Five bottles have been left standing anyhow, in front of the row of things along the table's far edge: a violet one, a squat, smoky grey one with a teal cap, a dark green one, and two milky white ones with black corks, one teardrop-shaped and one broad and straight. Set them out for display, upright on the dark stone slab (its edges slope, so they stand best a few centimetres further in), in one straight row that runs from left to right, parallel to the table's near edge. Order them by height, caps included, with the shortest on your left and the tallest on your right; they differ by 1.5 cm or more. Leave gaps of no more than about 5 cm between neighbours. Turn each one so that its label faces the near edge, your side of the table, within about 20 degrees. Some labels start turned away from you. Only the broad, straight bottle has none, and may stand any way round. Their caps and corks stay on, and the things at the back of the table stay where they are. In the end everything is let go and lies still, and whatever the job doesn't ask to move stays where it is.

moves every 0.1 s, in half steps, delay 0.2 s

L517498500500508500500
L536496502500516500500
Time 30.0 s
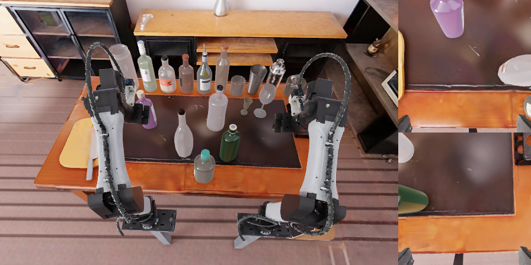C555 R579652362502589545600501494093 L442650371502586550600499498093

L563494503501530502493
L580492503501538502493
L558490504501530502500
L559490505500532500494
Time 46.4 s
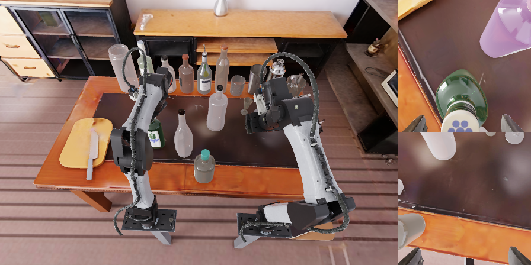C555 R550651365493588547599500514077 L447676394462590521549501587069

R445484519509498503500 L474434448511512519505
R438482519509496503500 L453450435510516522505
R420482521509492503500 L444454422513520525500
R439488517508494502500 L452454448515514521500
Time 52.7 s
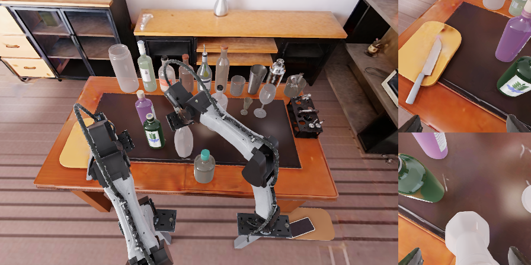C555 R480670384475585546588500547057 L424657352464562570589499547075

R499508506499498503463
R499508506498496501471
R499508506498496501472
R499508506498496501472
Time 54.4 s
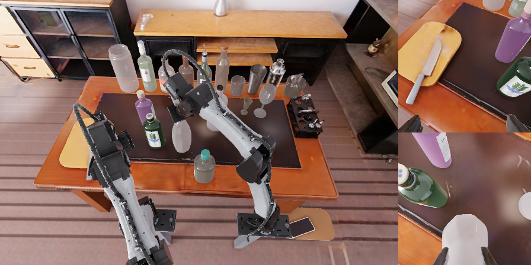C555 R480661385474584547588500548029 L424656352464562570588499547075

R492428520521502520490
R492428520521502520490
R506414520525494522490
R524400520528486527490
R549402525529472524490
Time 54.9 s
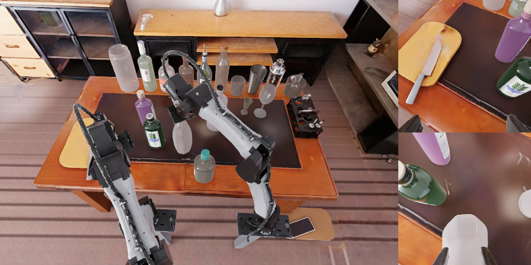C555 R480662384474585546587500549029 L424656352464562570588499547075

R570394525531462525490
R579384523534452525490
R577382520536444524490
R540388512536454524490
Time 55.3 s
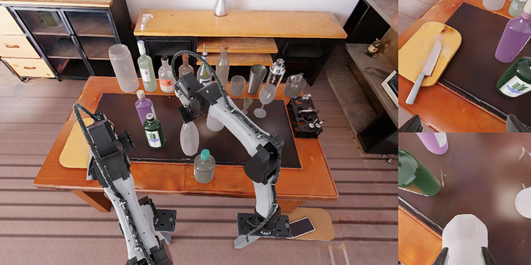C555 R490665387470587540582502557029 L424656352464562570588499547075

R533402502532450522490
R540416494526444521490
R525418487522452521490
R538430496521452520490
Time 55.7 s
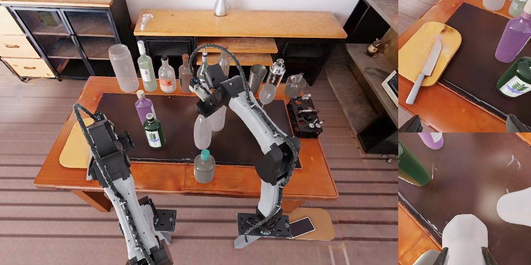C555 R503662391461585535568502573029 L424656352464562570588499547075

R544442504520450518490
R524440503519456521490
R527440504519456521490
R524444500519456521490
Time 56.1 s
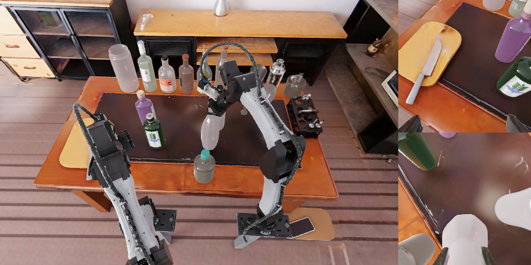C555 R513663393454585526555504583029 L424656352464562570588499547075

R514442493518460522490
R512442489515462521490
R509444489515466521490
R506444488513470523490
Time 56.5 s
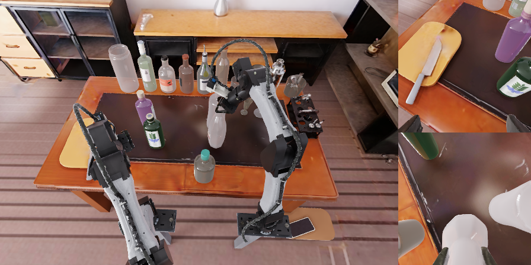C555 R520663394450585520543504590029 L424656352464562570588499547075

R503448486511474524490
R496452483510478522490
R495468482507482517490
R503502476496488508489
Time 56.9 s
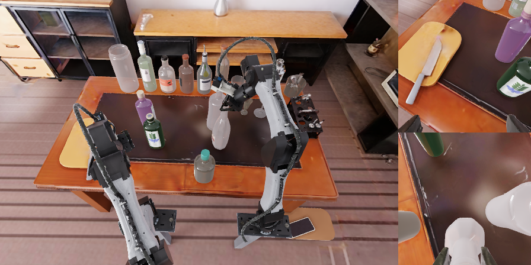C555 R522659396444581519534501594020 L424656352464562570588499547075

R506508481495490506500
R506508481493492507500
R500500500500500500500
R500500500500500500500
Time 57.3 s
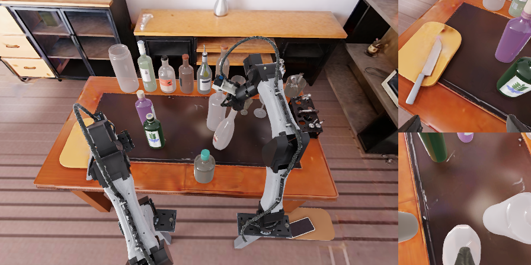C555 R523658396441579518529499596000 L424656352464562570588499547075

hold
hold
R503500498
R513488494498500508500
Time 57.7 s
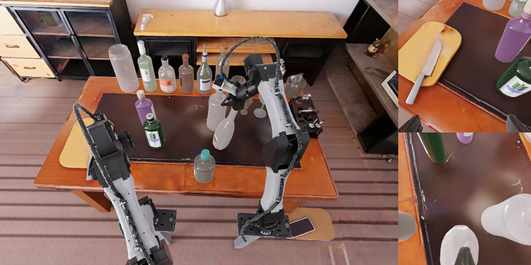C555 R523658396441579519528498596000 L424656352464562570588499547075

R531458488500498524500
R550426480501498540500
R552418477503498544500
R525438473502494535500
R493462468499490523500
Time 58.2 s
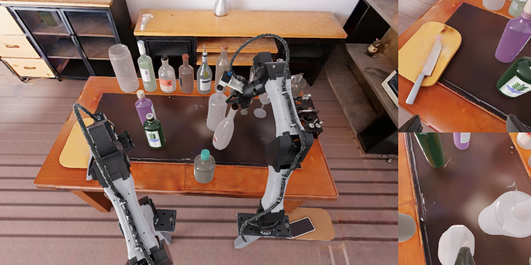C555 R532652398434571523532499595000 L424656352464562570588499547075

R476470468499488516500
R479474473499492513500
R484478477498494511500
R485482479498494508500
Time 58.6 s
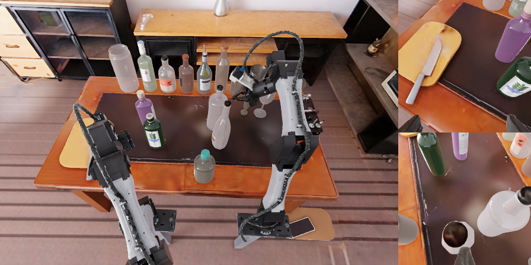C555 R533650397429567523531500595000 L424656352464562570588499547075

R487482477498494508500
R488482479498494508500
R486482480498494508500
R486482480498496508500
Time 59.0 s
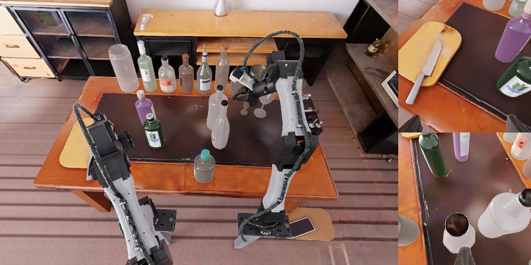C555 R533649397429567522530501595000 L424656352464562570588499547076

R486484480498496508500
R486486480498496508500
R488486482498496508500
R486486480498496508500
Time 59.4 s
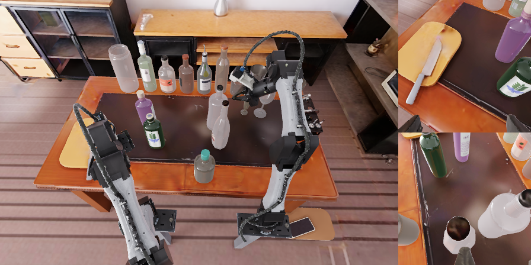C555 R533649397429566522530500595000 L424656352464562570588499547076

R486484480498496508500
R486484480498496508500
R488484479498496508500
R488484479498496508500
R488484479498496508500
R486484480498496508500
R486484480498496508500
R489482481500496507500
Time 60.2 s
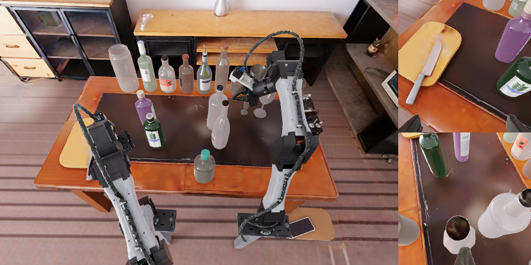C555 R533649397429566522530501595000 L424656352464562570588499547076

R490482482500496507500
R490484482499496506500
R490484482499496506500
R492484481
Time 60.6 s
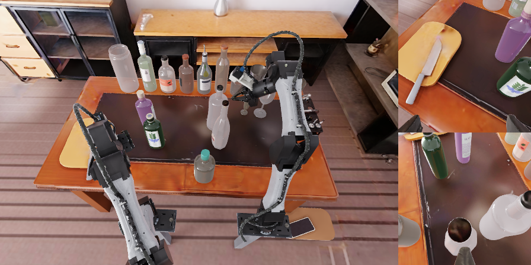C555 R532649396428566521530502595000 L424656352464562570588499547076

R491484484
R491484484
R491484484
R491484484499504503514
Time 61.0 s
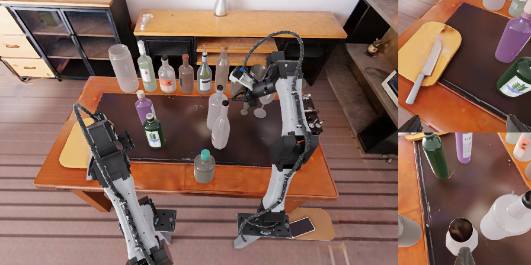C555 R532649396427566521530502595000 L424656352464562570588499547076

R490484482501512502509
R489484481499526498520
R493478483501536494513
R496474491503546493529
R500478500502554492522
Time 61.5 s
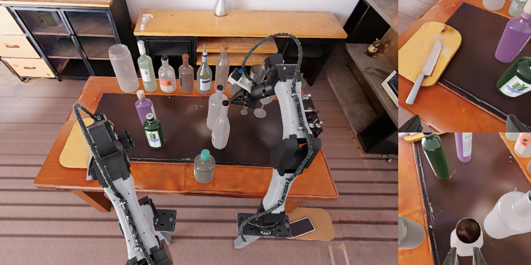C555 R531650394429567523535504594019 L424656352464562570588499547076

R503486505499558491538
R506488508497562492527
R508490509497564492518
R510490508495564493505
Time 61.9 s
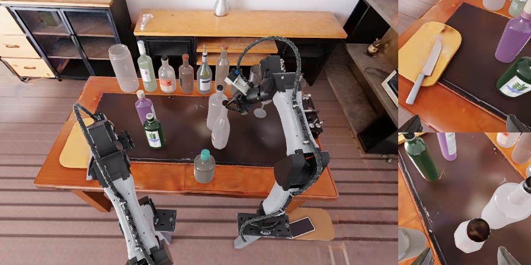C555 R529648391441571538556502582071 L424656352464562570588499547076

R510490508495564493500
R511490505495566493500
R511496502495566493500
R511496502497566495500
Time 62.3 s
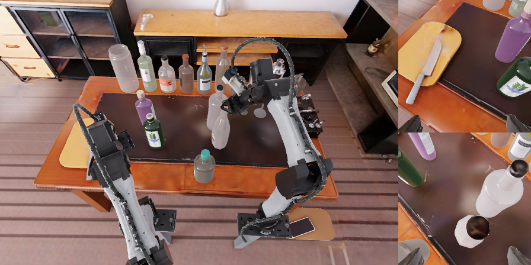C555 R527649390456575549576502565076 L424656352464562570588499547076

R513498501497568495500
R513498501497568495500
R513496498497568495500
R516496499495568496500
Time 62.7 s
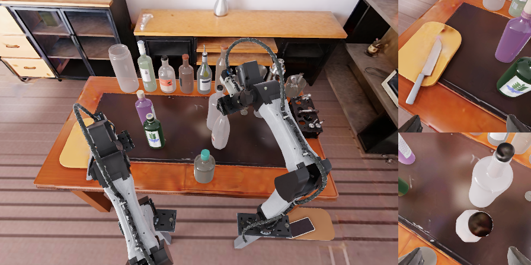C555 R525650389471579554589501546076 L424656352464562570588499547076

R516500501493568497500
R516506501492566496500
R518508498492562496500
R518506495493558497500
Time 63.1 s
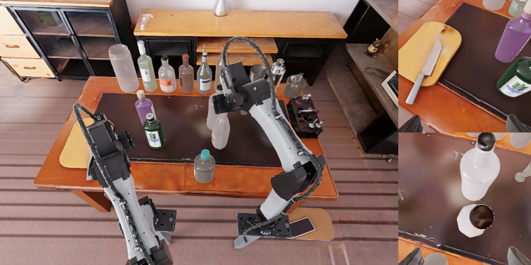C555 R524650387487581557598501520076 L424656352464562570588499547076

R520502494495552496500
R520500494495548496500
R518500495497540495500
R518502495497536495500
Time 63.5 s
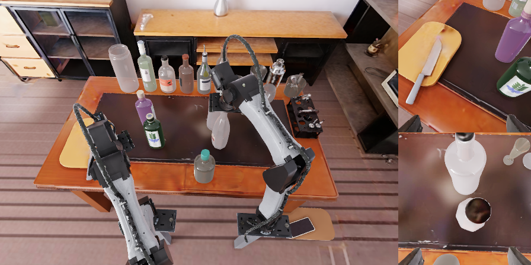C555 R523651387500584555600502497076 L424656352464562570588499547076

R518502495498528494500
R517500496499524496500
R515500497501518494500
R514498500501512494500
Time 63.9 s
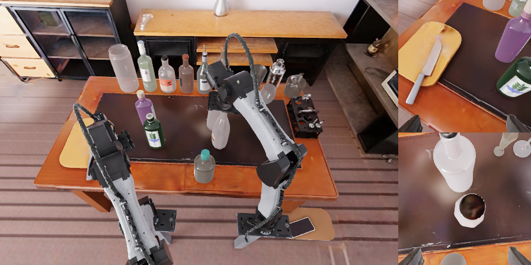C555 R523651386508585551598501482076 L424656352464562570588499547076

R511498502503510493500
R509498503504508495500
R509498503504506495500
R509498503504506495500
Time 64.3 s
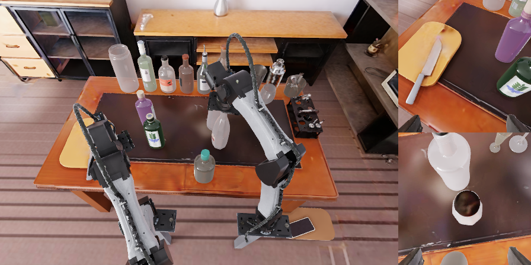C555 R524651385509586550598501480076 L424656352464562570588499547076

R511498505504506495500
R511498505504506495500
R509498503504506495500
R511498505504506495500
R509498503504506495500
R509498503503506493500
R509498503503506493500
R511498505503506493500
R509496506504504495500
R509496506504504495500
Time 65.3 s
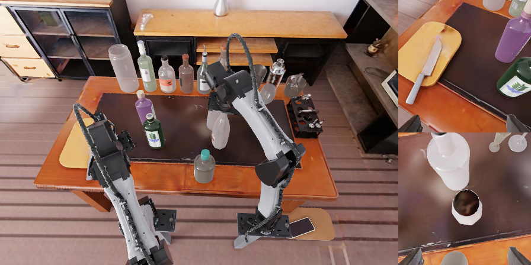C555 R524651385510586550598501479076 L424656352464562570588499547076

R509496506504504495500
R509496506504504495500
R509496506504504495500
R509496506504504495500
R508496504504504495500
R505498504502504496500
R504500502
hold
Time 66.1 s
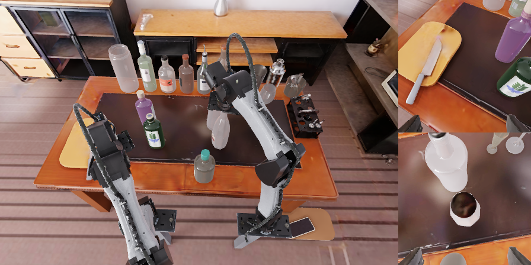C555 R525651386511585551598500478076 L424656352464562570588499547076

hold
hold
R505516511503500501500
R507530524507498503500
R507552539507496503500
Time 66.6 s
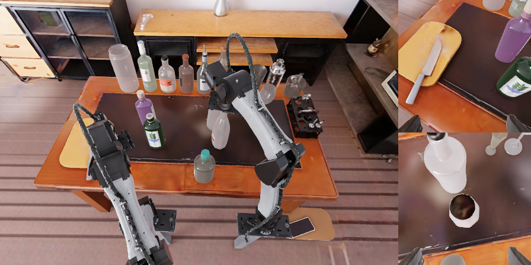C555 R525651386512585551597499478076 L424656352464562570588499547076

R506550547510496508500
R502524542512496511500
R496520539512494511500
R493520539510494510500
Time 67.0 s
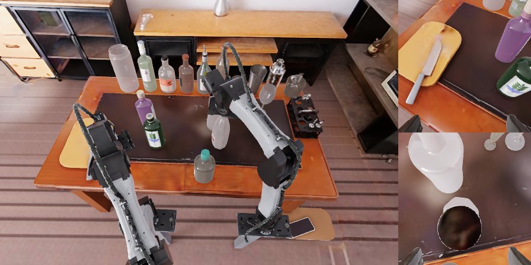C555 R527664391515586549597496477076 L424656352464562570588499547076

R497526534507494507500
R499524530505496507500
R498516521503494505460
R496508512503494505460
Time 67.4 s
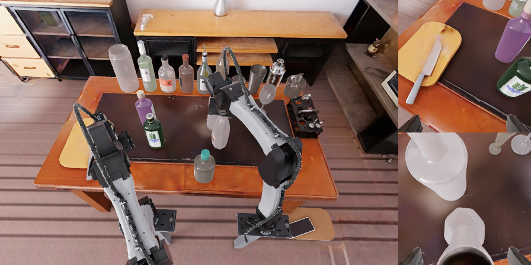C555 R527669395513585551597499477076 L424656352464562570588499547076

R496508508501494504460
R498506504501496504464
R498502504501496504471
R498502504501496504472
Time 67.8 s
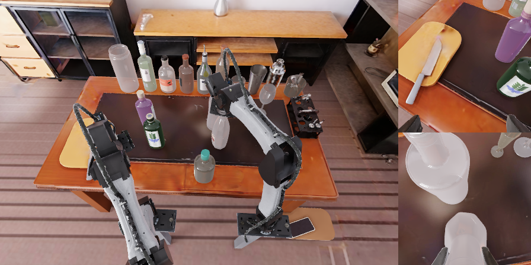C555 R526669396513584552597499478029 L424656352464562570588499547076

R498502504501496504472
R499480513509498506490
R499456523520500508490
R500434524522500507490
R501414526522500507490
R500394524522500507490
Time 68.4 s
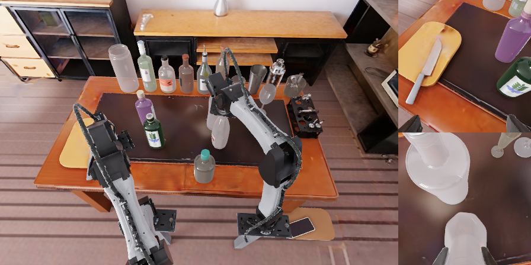C555 R526669397512584552598500478029 L424656352464562570588499547076

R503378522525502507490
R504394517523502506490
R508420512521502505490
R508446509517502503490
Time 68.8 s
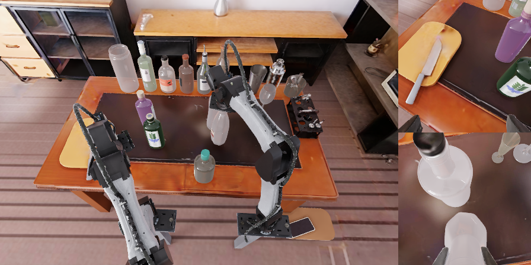C555 R525660399511583555598502478029 L424656352464562570588499547076

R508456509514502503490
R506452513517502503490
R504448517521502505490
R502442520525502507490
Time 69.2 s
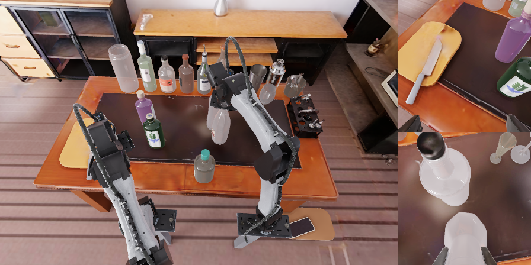C555 R526661397512585552598499478029 L424656352464562570588499547076

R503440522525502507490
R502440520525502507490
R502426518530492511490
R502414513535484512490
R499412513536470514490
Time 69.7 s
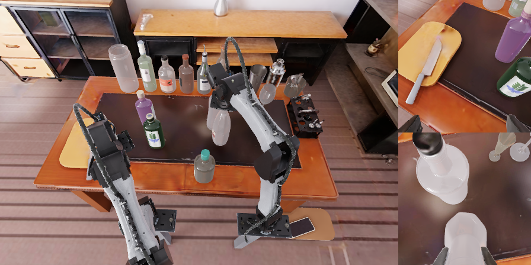C555 R526661397512585551598499479029 L424656352464562570588499547076

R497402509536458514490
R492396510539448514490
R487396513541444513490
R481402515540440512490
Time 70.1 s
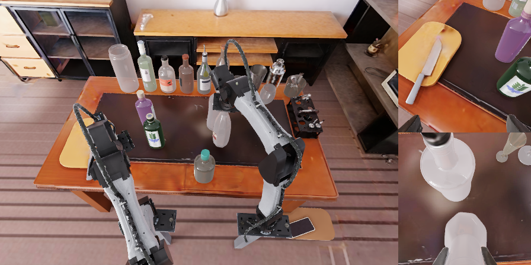C555 R527662396505586552600500492029 L424656352464562570588499547076

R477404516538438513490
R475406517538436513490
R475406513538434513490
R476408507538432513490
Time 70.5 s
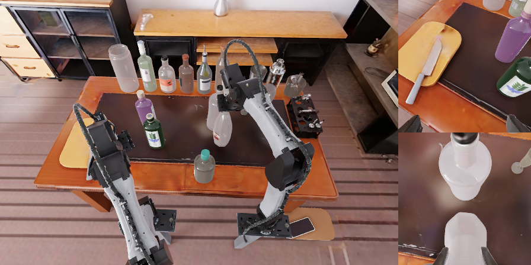C555 R527661396490585551598501517029 L424656352464562570588499547076

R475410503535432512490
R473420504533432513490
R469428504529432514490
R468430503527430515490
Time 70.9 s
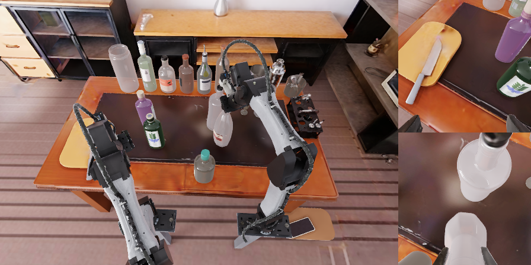C555 R527662397474585545589502546029 L424656352464562570588499547076

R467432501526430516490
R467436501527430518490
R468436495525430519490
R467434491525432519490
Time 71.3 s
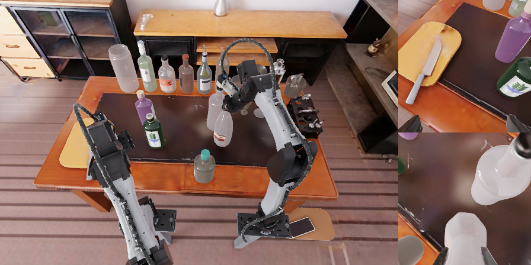C555 R527662396461585536572504569029 L424656352464562570588499547076

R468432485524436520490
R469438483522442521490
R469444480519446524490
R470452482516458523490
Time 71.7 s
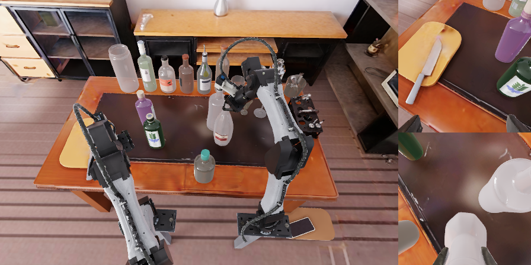C555 R526662396453584527555503584029 L424656352464562570588499547076

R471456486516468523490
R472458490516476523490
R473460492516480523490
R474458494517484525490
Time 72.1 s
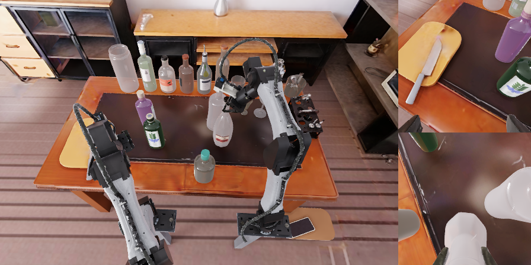C555 R526663395449584519540503592029 L424656352464562570588499547076

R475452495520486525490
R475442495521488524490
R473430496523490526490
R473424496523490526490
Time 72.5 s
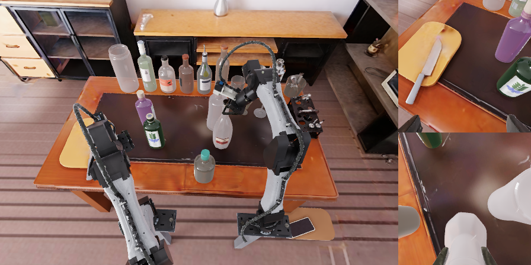C555 R526667395449584516537505593029 L424656352464562570588499547076

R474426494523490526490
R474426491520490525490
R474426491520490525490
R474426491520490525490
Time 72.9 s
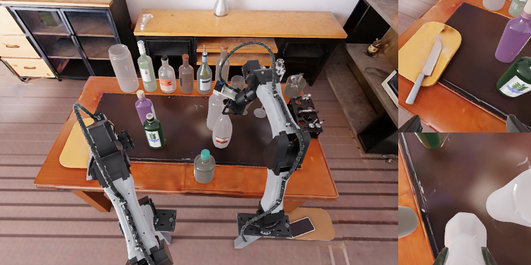C555 R526667395448584517537504593029 L424656352464562570588499547076

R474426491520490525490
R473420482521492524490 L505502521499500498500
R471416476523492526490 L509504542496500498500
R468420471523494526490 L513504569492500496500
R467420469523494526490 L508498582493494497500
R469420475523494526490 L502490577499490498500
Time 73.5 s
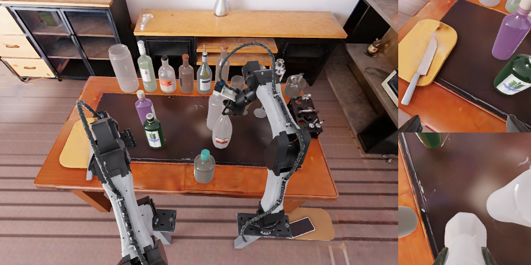C555 R526667395448584517537503593029 L426658355467565569590499544076

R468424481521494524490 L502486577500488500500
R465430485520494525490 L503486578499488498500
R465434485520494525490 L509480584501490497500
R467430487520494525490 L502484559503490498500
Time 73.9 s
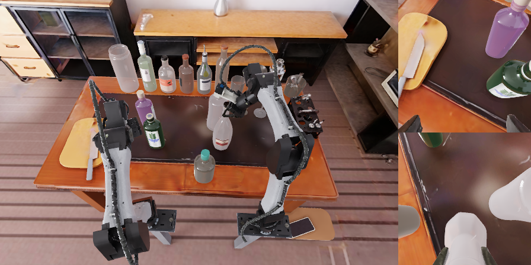C555 R526667392448583518537503593029 L429661369470572563590501543076

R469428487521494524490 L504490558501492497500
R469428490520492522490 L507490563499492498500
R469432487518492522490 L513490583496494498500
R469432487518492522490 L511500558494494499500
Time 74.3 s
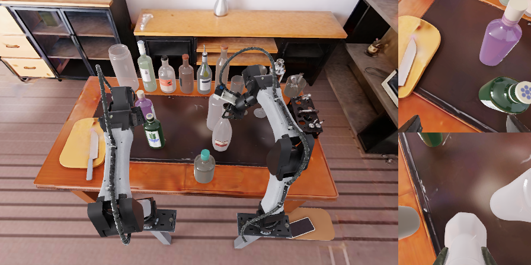C555 R526669392448583518538504592029 L431660380470574561590500545076

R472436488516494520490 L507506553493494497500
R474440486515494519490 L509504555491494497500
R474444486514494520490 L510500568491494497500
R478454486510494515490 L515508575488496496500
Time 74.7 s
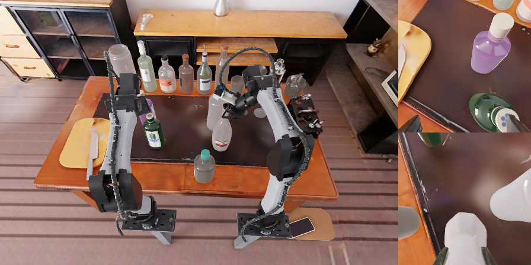C555 R526669392448583518538503592029 L434660393472576558589499545076

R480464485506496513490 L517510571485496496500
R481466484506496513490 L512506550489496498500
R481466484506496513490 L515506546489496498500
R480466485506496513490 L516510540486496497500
